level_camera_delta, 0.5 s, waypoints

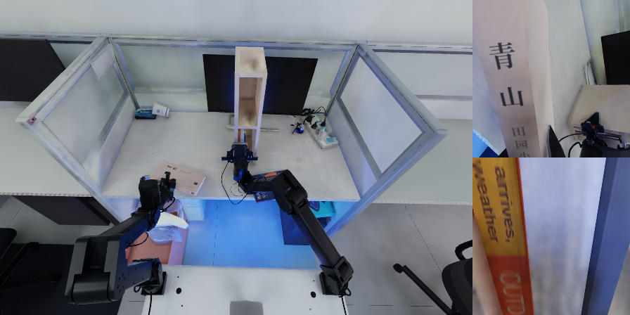R 33 773 707, 0 0 100, 100 -1 0, 53. L -248 744 475, 13 49 87, 28 -85 44, 19. Camera 863, 2 77 64, 100 -2 0

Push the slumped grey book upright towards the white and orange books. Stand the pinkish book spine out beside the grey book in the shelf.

R501497499500500500517 L532474513519504519481
